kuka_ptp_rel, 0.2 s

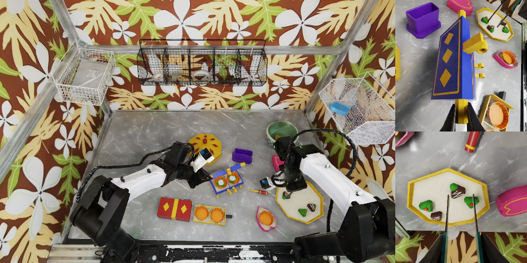R joints 11 81 60 -69 19 -86, 236 -307 117, 6 -32 -95, 99 13 2, 42. L joints -31 91 49 -9 38 13, 269 19 109, 11 -79 -61, -87 -36 32, 14. Camera -117 59 888, 63 0 -78, 0 -100 0

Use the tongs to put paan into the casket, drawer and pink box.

R: PTP_REL {A1 -0.15, A2 0.23, A3 0.21, A4 -0.14, A5 0.03, A6 -0.23}
R: GRIP(41.8)
L: PTP_REL {A1 -4.52, A2 -3.39, A3 -4.43, A4 4.79, A5 -8.86, A6 2.69}
L: GRIP(0.0)
